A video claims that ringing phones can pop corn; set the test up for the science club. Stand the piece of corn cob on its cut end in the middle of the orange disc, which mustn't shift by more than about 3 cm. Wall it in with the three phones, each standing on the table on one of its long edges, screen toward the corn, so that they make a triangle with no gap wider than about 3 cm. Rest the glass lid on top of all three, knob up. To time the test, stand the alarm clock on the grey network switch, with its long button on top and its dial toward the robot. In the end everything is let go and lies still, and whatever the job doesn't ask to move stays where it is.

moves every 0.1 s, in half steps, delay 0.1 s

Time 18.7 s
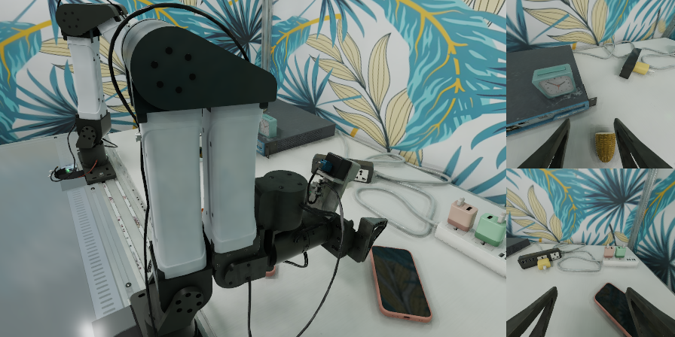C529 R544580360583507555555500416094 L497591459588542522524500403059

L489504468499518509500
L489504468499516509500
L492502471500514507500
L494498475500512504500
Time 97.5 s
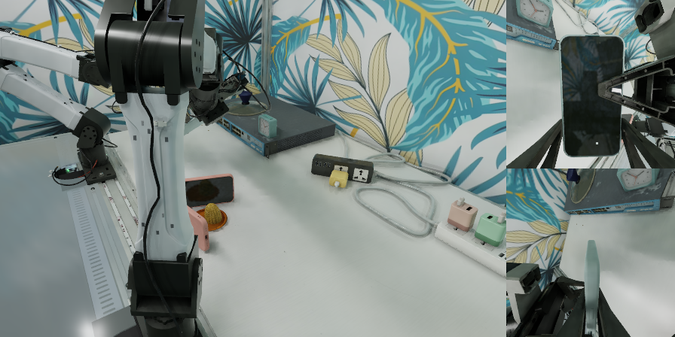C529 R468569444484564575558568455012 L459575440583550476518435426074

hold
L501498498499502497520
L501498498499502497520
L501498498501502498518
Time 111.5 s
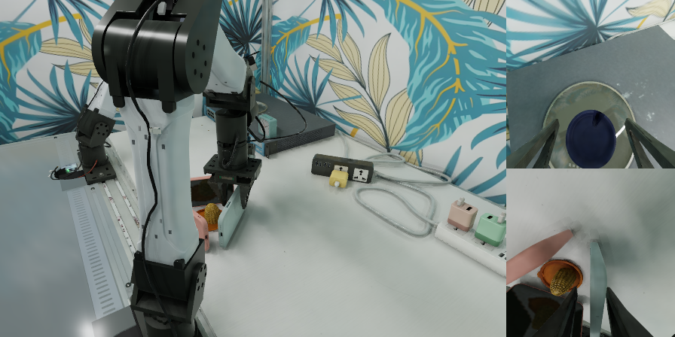C529 R489599387502600500596499472039 L496586544571570511516500401089

L500496500502500501460
L500496500502500501460
L500498500500500500460
L500498500500500500460
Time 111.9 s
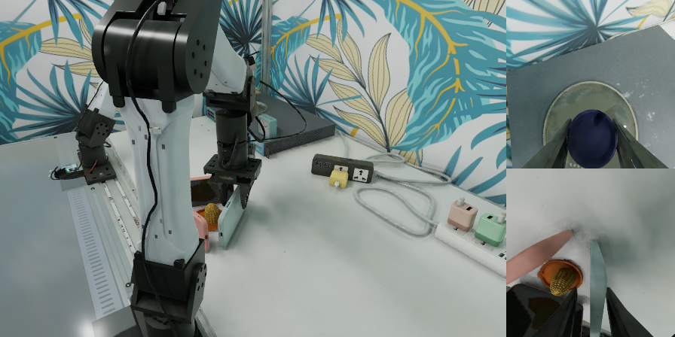C529 R489599387502600500596499472039 L496586544570570511515500401054

L500496500500500500460
R500480500 L500466500
R500460500 L500436500
R499442502 L491412480
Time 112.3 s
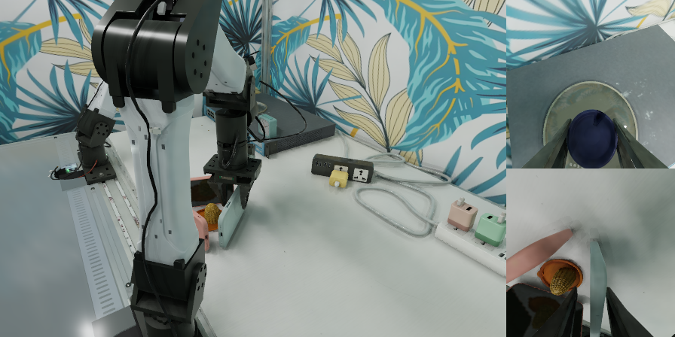C529 R489599387501600500596499472039 L496585544569571510515499401054

R502428508 L482398465506500494490
R500434507 L467408440506500494490
R499444502 L461408426509500494490
R497452498 L462412420511500490490
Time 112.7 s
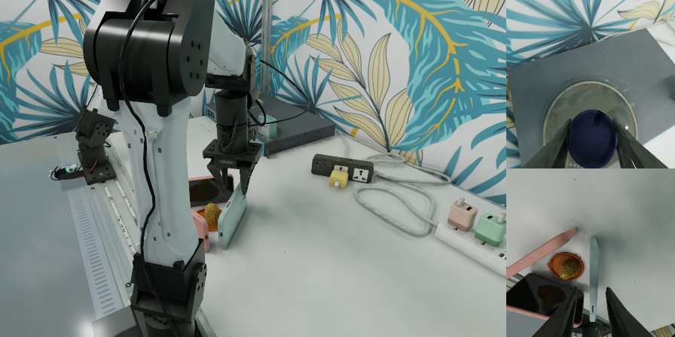C529 R489589387502600501596499472039 L490577537568573508516496401054

R498464499 L477430446511500490490
R514464492 L482440445511500490490
R529464483 L481444444511500490490
R541460476 L470444430510500492490
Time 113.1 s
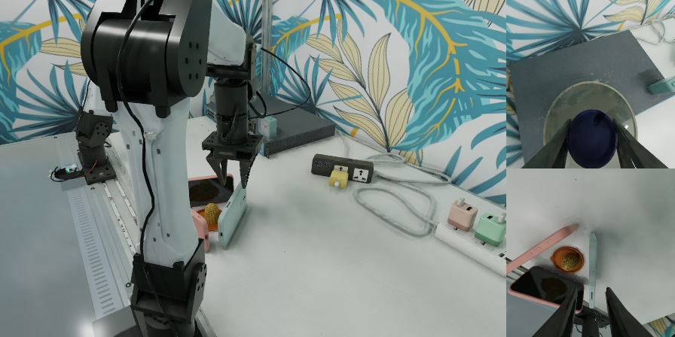C529 R491585385501600499596499471039 L484573527567574507516496401054

R531464484 L481440446512500488490
R540472478 L484436446514500490490
R552480469 L481444439511498490490
R567484459 L476452424510498492490
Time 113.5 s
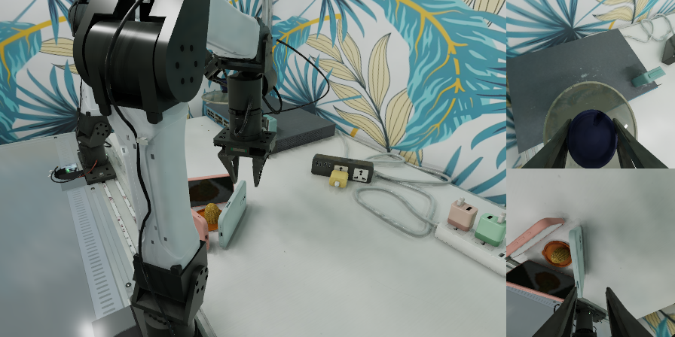C529 R498581380501600500595499470039 L479568517568573508515497401054

R549488469 L485456441508498491490
R545490469498492499500 L487456441508498491490
R548494464497490501500 L487462438508498491490
R563492454498492499500 L483468421509496494490
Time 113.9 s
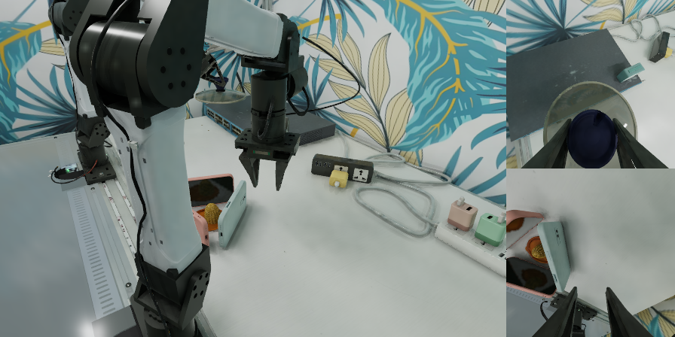C529 R507580374502600500595498469039 L476565506568573508515497401054

R552492466500494500500 L490466440508498491490
R525492487501490498500 L494464442508496491490
R505492503503490499500 L494468437508494491490
R500492507503492499500 L490476425507494493490
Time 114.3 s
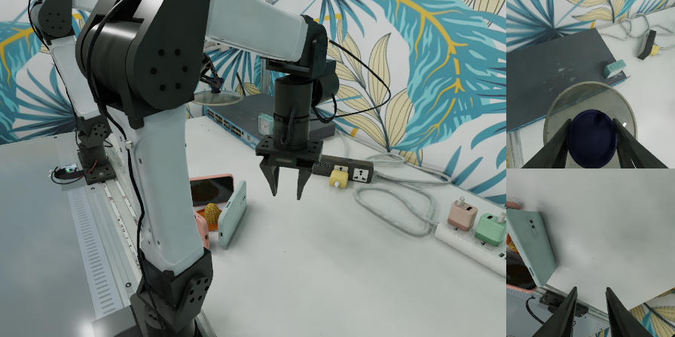C529 R514580369501600499595499469039 L473563494568573508514498401054

R500492507 L496472439508496491490
R500492507 L497472444506494490490
R500492507 L500476443508492491490
R500492507 L496482430507490493490
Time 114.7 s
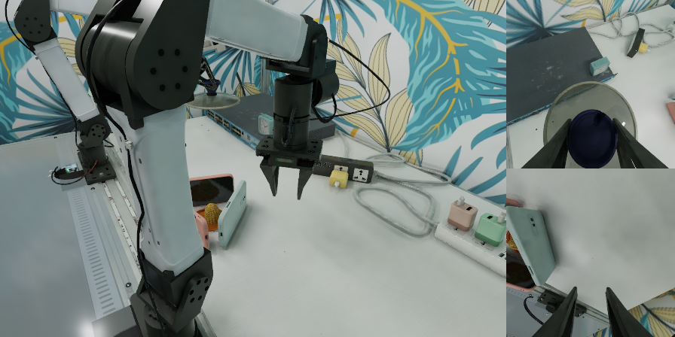C529 R514580369501600499596499471039 L472562482568573507513498401054

R502492508 L500478446506492490490
R500492507 L500476451505488489490
R500496504 L503480450506486490490
L503482431505488491490
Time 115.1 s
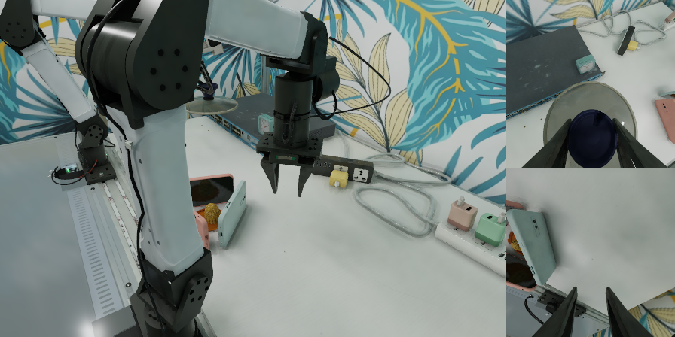C529 R514579369502600500596498471039 L471561470567574507512499401054

L504480448505490489490
L503480457505486489490
L505482454505484489490
L507482436505486489490
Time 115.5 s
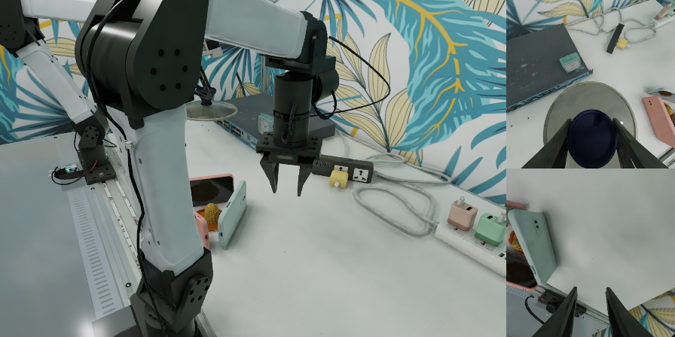C529 R514579369502600500596499471039 L471561458567574507511500401054

L506482452503488488490
L509482459504484486490
L512482458504480486490
L514482438504482486490
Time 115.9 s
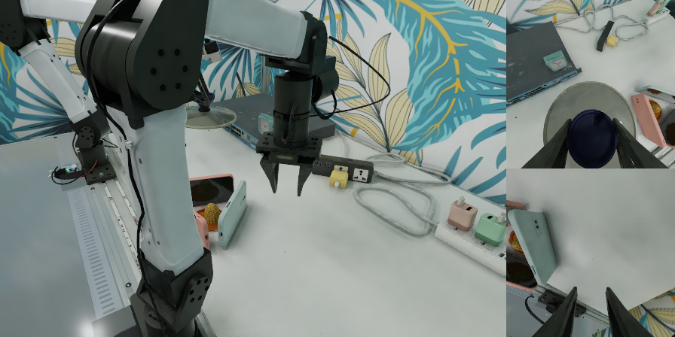C529 R514579369502600500596499471039 L471561446567574507510501400054

L515484453501484487490
L518480459502482485490
L523470455502480482490
L527466437503482480490
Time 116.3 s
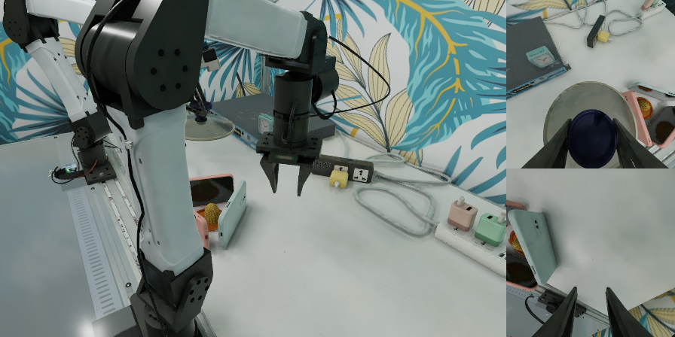C529 R514579369502600500596499471039 L471564434565576507509501400054

L528466451500484481490
L525468456500482481490
L524468454500482481490
L525466436502484482490
